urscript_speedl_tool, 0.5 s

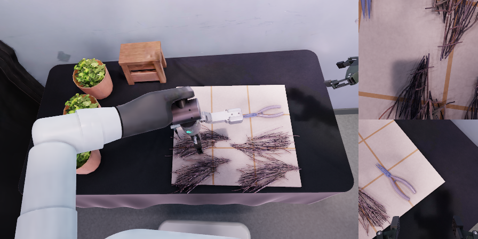R 384 589 388, -45 81 37, 64 1 77, 69. L -7 831 289, 14 99 1, 15 -1 -99, 69. Camera 866, -9 91 41, 100 10 0

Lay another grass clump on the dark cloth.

speedl(in_tool([0.000, 0.000, 0.000, 0.00, 0.00, 0.00]), a=5) # right
rq_move(2) # right
speedl(in_tool([0.000, 0.001, 0.003, 0.00, 0.02, 0.00]), a=5) # left
rq_move(193) # left
